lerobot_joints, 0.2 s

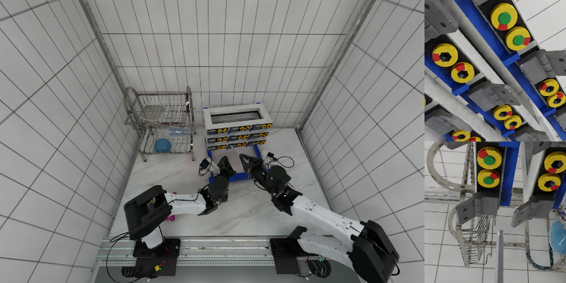R joints 37 62 32 30 2 87, 308 -75 273, 82 58 -3, 0 -6 -100, 4. L joints -61 94 44 54 -53 -55, 319 -2 246, 99 -15 3, -11 -52 84, 14. Camera -115 57 887, 64 0 -77, 0 -100 0
{"right_j1.pos": 37.0, "right_j2.pos": 62.4, "right_j3.pos": 31.6, "right_j4.pos": 29.9, "right_j5.pos": 1.9, "right_j6.pos": 87.3, "right_grip.pos": 4, "left_j1.pos": -61.5, "left_j2.pos": 93.9, "left_j3.pos": 44.3, "left_j4.pos": 54.0, "left_j5.pos": -52.9, "left_j6.pos": -54.6, "left_grip.pos": 15}

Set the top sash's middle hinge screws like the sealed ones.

{"right_j1.pos": 38.3, "right_j2.pos": 61.1, "right_j3.pos": 33.8, "right_j4.pos": 22.8, "right_j5.pos": 11.3, "right_j6.pos": 76.8, "right_grip.pos": 0, "left_j1.pos": -58.7, "left_j2.pos": 91.3, "left_j3.pos": 43.6, "left_j4.pos": 54.8, "left_j5.pos": -44.6, "left_j6.pos": -39.3, "left_grip.pos": 9}
